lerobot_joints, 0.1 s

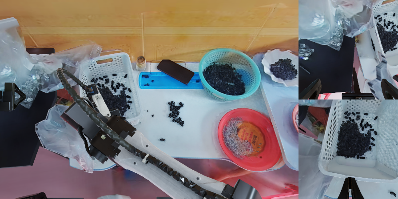R joints 54 84 69 -43 19 28, 258 37 174, 56 22 -80, 36 -93 -1, 6. L joints 12 77 98 -84 5 12, 273 272 297, 45 0 -89, -2 -100 -1, 93. Camera 40 -101 728, 46 0 -89, -1 -100 0
{"right_j1.pos": 54.4, "right_j2.pos": 83.7, "right_j3.pos": 68.6, "right_j4.pos": -42.7, "right_j5.pos": 18.5, "right_j6.pos": 27.6, "right_grip.pos": 7, "left_j1.pos": 12.1, "left_j2.pos": 77.0, "left_j3.pos": 97.7, "left_j4.pos": -84.4, "left_j5.pos": 5.1, "left_j6.pos": 11.9, "left_grip.pos": 100}

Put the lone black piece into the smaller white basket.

{"right_j1.pos": 47.2, "right_j2.pos": 95.1, "right_j3.pos": 81.6, "right_j4.pos": -53.2, "right_j5.pos": 9.9, "right_j6.pos": 23.7, "right_grip.pos": 0, "left_j1.pos": 12.1, "left_j2.pos": 77.0, "left_j3.pos": 97.7, "left_j4.pos": -84.4, "left_j5.pos": 5.1, "left_j6.pos": 11.9, "left_grip.pos": 100}
